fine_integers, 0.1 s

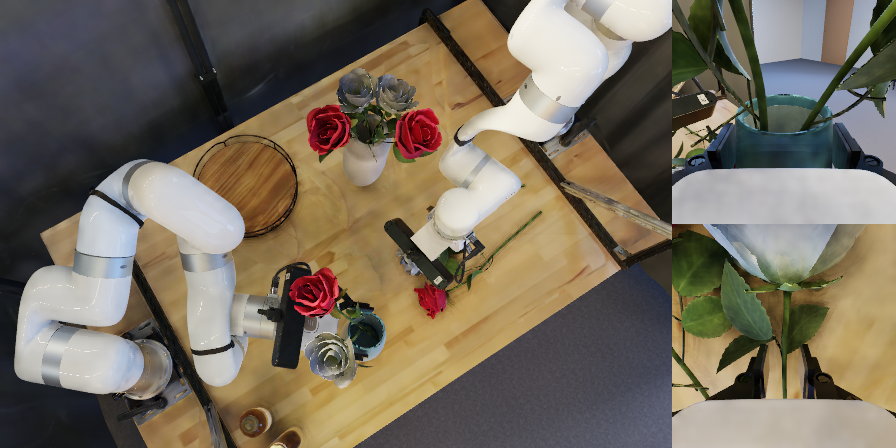R -112 -162 34, 2 -18 -98, 99 13 0, 29. L -204 123 183, -65 -76 -3, -76 65 0, 78. Camera -252 230 1258, 23 -15 -96, -55 -84 0
-11177,-16158,3441,19801,22561,-1784,2866,-20389,12256,18330,6855,-14925,6587,7788

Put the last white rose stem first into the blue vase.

-11173,-16166,3119,19828,22555,-1789,2824,-20401,12264,18326,6854,-14925,6585,6644
